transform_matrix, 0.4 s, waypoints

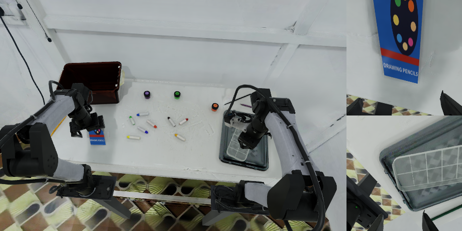R 190 -304 157, 5 2 -100, 83 -56 3, 43. L 217 337 81, 2 -1 -100, 42 -91 1, 88. Camera -168 -43 850, 55 3 -84, 8 -100 1
right matrix: 0.561 0.827 0.048 0.190 0.827 -0.562 0.015 -0.304 0.040 0.031 -0.999 0.157; gripper: 0.043
left matrix: 0.909 0.417 0.016 0.217 0.417 -0.909 -0.006 0.337 0.012 0.012 -1.000 0.081; gripper: 0.088

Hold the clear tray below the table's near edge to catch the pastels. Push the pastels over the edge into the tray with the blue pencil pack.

right matrix: 0.414 0.910 -0.002 0.175 0.910 -0.414 -0.030 -0.298 -0.028 0.011 -1.000 0.119; gripper: 0.037
left matrix: 0.907 0.420 0.004 0.215 0.420 -0.907 -0.002 0.337 0.003 0.004 -1.000 0.064; gripper: 0.087
